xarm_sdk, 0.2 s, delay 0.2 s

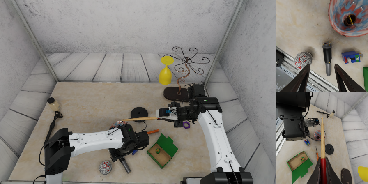R 252 -171 289, 19 79 -58, 91 7 40, 12. L 162 30 92, 14 29 -95, 50 -85 -18, 59. Camera -131 -80 895, 66 2 -75, 2 -100 -1
right.set_servo_cartesian([252.3, -170.8, 288.9, 145.2, -45.2, 120.6])
right.set_gripper_position(107)
left.set_servo_cartesian([162.4, 30.1, 92.0, -169.1, -15.0, 27.9])
left.set_gripper_position(522)

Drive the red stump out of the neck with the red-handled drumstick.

right.set_servo_cartesian([252.4, -170.8, 288.9, 145.2, -45.2, 120.6])
right.set_gripper_position(0)
left.set_servo_cartesian([170.4, 26.6, 94.4, -170.7, -16.6, 29.6])
left.set_gripper_position(518)
